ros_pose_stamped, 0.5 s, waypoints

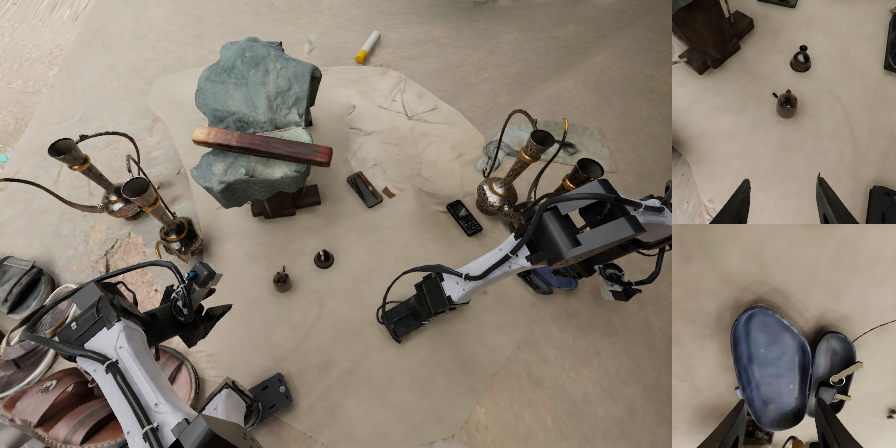R -87 -582 59, 9 8 -99, -10 99 8, 46. L 189 171 179, 22 -68 -70, -94 -33 2, 45. Camera -78 51 823, 42 -23 -88, -48 -88 0
right_pose: {position: {x: -0.0874, y: -0.5823, z: 0.0595}, orientation: {x: -0.047, y: 0.997, z: 0.040, w: 0.046}}
right_gripper: {position: 0.0463}
left_pose: {position: {x: 0.1889, y: 0.1710, z: 0.1794}, orientation: {x: 0.753, y: -0.532, z: 0.312, w: 0.230}}
left_gripper: {position: 0.0445}

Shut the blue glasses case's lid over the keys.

right_pose: {position: {x: -0.1051, y: -0.6231, z: 0.0604}, orientation: {x: -0.030, y: 0.995, z: 0.087, w: 0.033}}
right_gripper: {position: 0.0332}
left_pose: {position: {x: 0.1892, y: 0.1708, z: 0.1795}, orientation: {x: 0.753, y: -0.532, z: 0.312, w: 0.231}}
left_gripper: {position: 0.0452}
